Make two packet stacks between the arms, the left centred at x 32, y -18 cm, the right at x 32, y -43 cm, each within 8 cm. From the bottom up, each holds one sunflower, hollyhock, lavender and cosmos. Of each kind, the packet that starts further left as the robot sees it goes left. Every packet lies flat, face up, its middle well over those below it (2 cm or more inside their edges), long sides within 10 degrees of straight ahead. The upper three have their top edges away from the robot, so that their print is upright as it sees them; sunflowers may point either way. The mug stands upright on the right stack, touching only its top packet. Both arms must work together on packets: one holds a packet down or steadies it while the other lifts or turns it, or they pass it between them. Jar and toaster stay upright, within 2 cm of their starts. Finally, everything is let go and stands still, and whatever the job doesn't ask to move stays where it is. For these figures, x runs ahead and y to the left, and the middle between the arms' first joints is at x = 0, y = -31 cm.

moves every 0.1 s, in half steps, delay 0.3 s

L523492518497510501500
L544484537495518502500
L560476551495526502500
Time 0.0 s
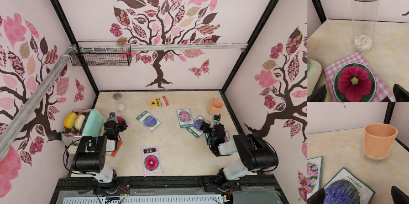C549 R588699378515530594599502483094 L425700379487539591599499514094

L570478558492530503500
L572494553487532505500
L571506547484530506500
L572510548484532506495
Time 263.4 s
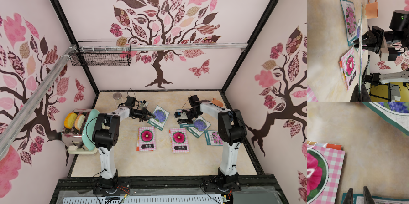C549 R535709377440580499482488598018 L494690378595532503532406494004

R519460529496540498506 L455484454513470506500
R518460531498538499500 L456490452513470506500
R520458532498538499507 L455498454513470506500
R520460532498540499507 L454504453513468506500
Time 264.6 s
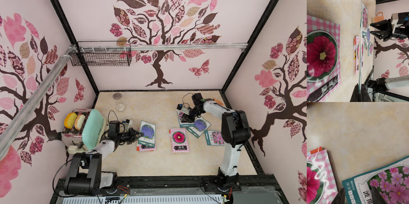C549 R541707382448585509530509595039 L475694347587537534537407505004

R510450534511518501500 L491518514511490505500
R510450534511516501500 L492516512509490504500
R509452531511516501500 L492514512509492504500
R508454530511516501500 L493516510509492504500
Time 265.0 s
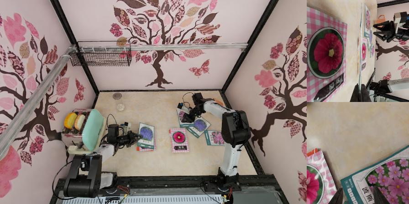C549 R543707383450586510540512591044 L473697346585536537537407505004

R509454528511514501500 L493516510509492504500
R507454528513512502500 L493510510509492504500
R506454529514508502500 L493502510509492504500
R504454529514506502500 L493498510509492504500
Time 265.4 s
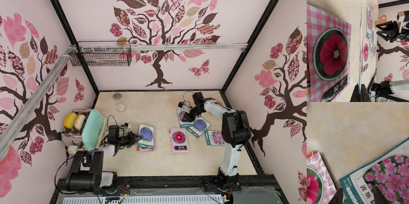C549 R544706383452587511545514588044 L473700346585537538538407505004

R504454529516504503500 L494498508509492504500
R502454528516504503500 L494498508507492503500
R503456526517504502500 L493500505507492503500
R503456526516504503500 L493500505507492503500
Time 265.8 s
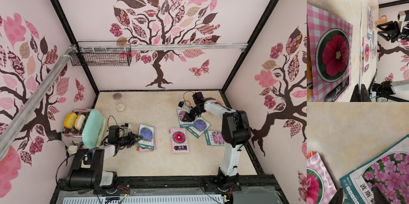C549 R544706384452587511547515587044 L473701347585536538538407504004

R503456526517504502500 L493500505507492503500
R503456526517502502500 L493500505505492503500
R503456526517502502500 L493500505505492503500
R503456526516502503500 L493500505505492504500
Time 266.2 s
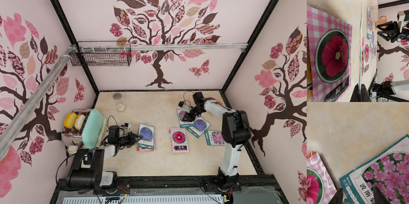C549 R544706384452587511548515587044 L473701347585536539538407503004

R500456527516504503500 L493502505505492504500
R501456525516504503500 L493502505505492504500
R500456527516502503500 L493502505505492504500
R501456525517502502500 L493502505505492504500
R500500500500500500500 L500500500500500500500
L500500500
hold
R500498504
